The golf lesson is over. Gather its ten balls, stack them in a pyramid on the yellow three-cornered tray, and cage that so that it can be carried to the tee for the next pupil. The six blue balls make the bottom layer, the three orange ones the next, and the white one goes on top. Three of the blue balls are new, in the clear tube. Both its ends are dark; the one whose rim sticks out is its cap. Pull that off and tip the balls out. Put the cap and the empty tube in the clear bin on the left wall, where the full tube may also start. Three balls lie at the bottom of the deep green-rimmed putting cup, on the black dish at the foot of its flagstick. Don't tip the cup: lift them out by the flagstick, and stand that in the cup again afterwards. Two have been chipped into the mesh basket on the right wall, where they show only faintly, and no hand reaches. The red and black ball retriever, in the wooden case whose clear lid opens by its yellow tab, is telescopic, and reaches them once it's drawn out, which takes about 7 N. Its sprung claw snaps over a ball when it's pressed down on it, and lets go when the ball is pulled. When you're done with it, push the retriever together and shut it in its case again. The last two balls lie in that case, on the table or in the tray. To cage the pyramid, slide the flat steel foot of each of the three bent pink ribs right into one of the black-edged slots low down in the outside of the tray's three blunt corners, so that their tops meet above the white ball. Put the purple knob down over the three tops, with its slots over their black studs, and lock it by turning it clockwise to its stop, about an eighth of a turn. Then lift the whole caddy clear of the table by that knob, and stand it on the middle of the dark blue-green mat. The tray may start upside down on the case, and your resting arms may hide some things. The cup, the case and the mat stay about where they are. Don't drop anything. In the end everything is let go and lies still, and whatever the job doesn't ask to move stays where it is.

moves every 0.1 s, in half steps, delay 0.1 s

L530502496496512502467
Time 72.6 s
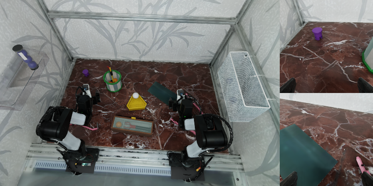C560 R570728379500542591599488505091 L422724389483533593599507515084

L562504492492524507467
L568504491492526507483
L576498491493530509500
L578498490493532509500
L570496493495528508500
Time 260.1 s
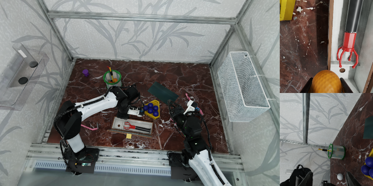C560 R546688349460510591526597501045 L488723346510600500485501401038

L570488529499496482500
L570488525497494482500
L578486528497494480500
L595484539496494476500
L574488527497496480500
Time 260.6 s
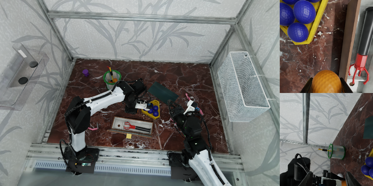C560 R546688349460510591526597501045 L501721354518598500488502401038

L574488525497496480500
L580486526496496478500
L595482535496494476500
L576488525497496480500
L563504518497496484500
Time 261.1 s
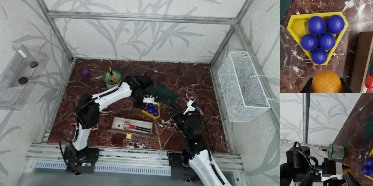C560 R546688349460510591526597501045 L514720361527596500492502400038

L553516512495498486500
L555520514497498484500
L549524511499498486500
L539520507501498486500
L532516504501500486500
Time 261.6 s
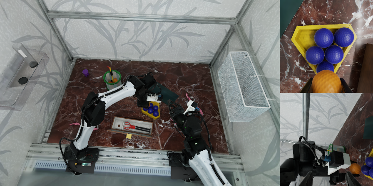C560 R546688349460510591526597501045 L518724363529596499493501400038

L528520500499500488500
L524518498499500490500
L524516498499500492500
L524520498499500492500
L522524498499500492500
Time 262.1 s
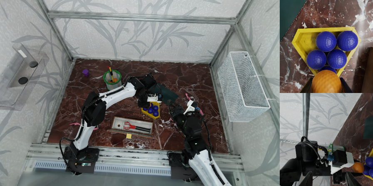C560 R546688349460510591526597501045 L519726363531595499494501400038

L520526497497500492500
L520520497497500492500
L522512498499500492500
L522508496499502492500
L522508496500502494500
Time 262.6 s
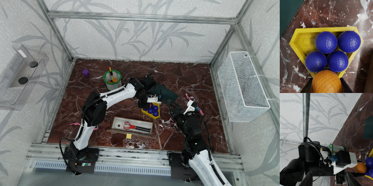C560 R546688349460510591526597501045 L519729363531595499494501400038

L520508497498500494500
L518508497
L514504497
L510498495
L504498498
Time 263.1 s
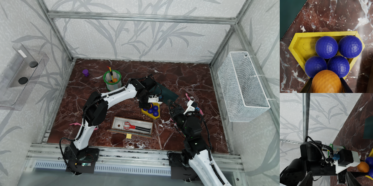C560 R546688349460510591526597501045 L521730363533594498494501400038

hold
hold
hold
L498500500500500500514
L498498500500500500508
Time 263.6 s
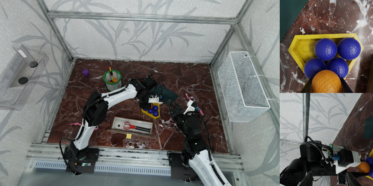C560 R546688349460510591526597501045 L521730363533594498494500400042

hold
hold
hold
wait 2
R477508484495498486500 L498472500
R455514465490496473500 L498446498500502500500
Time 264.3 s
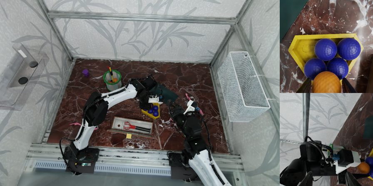C560 R546689349461511591527596500045 L521730363533594498494500400046

R443518454485496463500 L486420507504496496500
R459524459485506457500 L477402516507490491500
R486532475485514459500 L469408514507488491500
R488544477485518453500 L448416532511476485500
R484546473484516451500 L433434545513466481500
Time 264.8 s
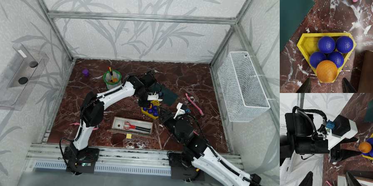C560 R530690338455527585547588496045 L517718364537593502500502400046

R486534477487514459500 L441456540511470483500
R486530477489514461500 L446458552515466479500
R486530475489516459500 L452456560520464474500
R486526475489512465500 L460458551518470477500
R484528471489512463500 L454450559522466474500
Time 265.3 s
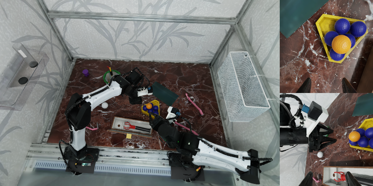C560 R519694331463545581567574490045 L503716370542590513521505402046

R486530469489512459500 L453446568524464472500
R488522471491508465500 L458454555522468476500
R486522471491508465500 L452450562522466476500
R486534467491508457500 L449448566524464474500
R490522473493508464500 L454452557523468478500
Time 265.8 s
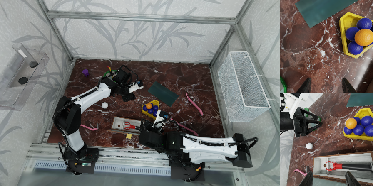C560 R510698323472558577580558485045 L492714378547583528541507409046

R486522467493506460500 L448450562524464476500
R490524467493506456500 L446446564526462476500
R494520472495504460500 L452450556525468478500
R490524469493502456500 L442446564525464478500
R491526465491502453500 L439444567526460476500
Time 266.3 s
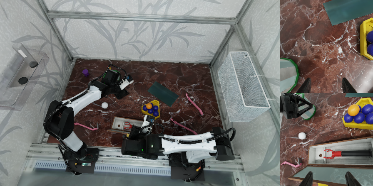C560 R501700317483566573589542483045 L482712385549576543559508420046

R492522467491500459500 L448448558525466480500
R491528461489500455500 L440446560525464480500
R495528458488500449500 L438442565527462478500
R496522466491500455500 L444448556525466480500
R497526464491498453500 L440446556527464480500
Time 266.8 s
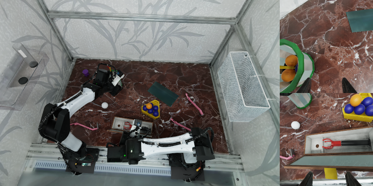C560 R490702310493573568595526483045 L471710392546569556574505433046

R510524467490500451500 L444444556527464482500
R502520466490498451500 L442444556527464482500
R514520477493500458500 L455444545523472486500
R533516488497500464500 L461446541523476488500
R544510497500502472500 L465448537521478488500
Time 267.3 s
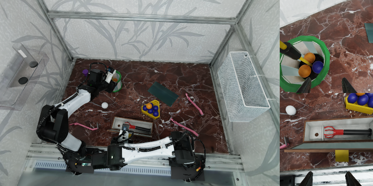C560 R485705304503578563598510483045 L464708398541562567584502446046

R538506501502502476500 L462452535521478490500
R532506502503500480500 L462454533519480491500
R530506502503500480500 L468454528520482493500
R526506500503500482500 L470454528520484493500
R520506501503500486500 L470454526520484493500
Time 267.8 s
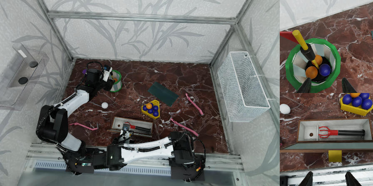C560 R488705304508577563598504483045 L460707401538558572588500453046

R514504501501500492500 L470454526518484495500
R508500501 L472456524518484495500
R504500502 L477456522516486497500
L481458519516490497500
L483460515516490499500
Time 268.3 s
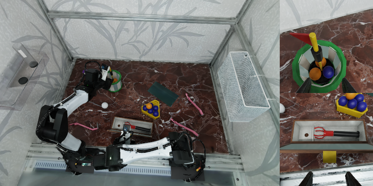C560 R489706304511577563598500483045 L458706403537556574590499457046

L483460515516492499500
L483460515516492499500
L485460515514492499500
L487464513514494499500
L493476509510496499500
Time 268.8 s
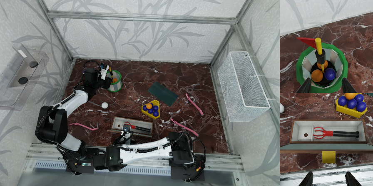C560 R489706304512576563598500483045 L456702404535552577591500459046

L496486506
L498498502
hold
hold
hold
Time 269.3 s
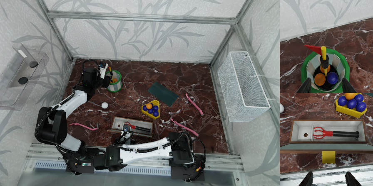C560 R489706304511577563598500483045 L456701405535550579592501460046

hold
hold
L500504498
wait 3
R500508504510500499500 L508514522
R502518506518500497500 L513524537
R503524508522500496500 L518530551
R496520504518500497500 L515520543
R495526510518500497500 L517504541
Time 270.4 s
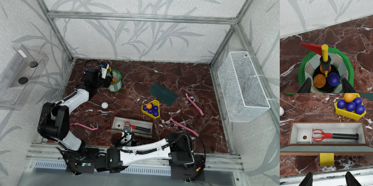C560 R491708305512572569598501483045 L457707409534553578592500460046

R495532514518500497500 L519494539
R497538516518500493500 L521496543
R495534512514500493500 L519502535
R493530513510500495500 L516502525
R497526514508500495500 L513498519
